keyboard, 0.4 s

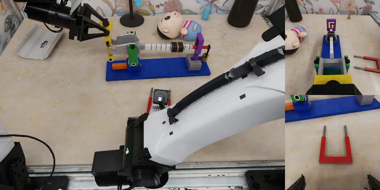R 35 435 265, 12 51 85, 99 1 -14, 87. L -109 309 500, 94 34 6, 7 -2 -100, 43. Camera 481, 0 77 63, 100 1 0

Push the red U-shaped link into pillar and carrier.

R> a1 r1 x1 L> d5 f8 w1 x15
